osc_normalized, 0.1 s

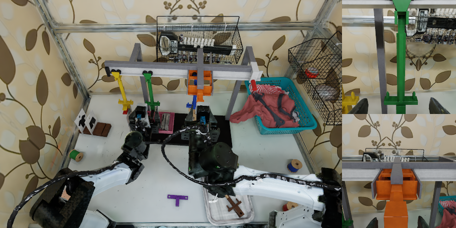R 275 -30 413, 99 -10 13, -10 -100 0, 42. L 390 151 287, 99 -9 14, -9 -100 0, 68. Camera -115 49 881, 62 2 -78, 0 -100 -2

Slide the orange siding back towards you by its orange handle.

[-0.002, 0.003, 0.001, 0.000, 0.000, 0.000, 0.09, 0.000, 0.000, 0.000, 0.000, 0.000, 0.000, -0.45]
